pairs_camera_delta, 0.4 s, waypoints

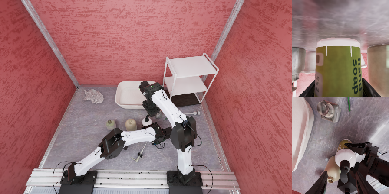R 29 101 828, -2 56 83, 50 72 -48, 48. L 9 198 913, -32 -26 91, -92 30 -24, 65. Camera 898, 0 -64 -77

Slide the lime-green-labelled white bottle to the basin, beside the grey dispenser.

R: position x=+63 y=-30 z=+21 rotation rx=+6.3 ry=+3.6 rz=+2.6 grip=-12 | L: position x=+5 y=-26 z=+22 rotation rx=-0.1 ry=+1.3 rz=+2.0 grip=-6
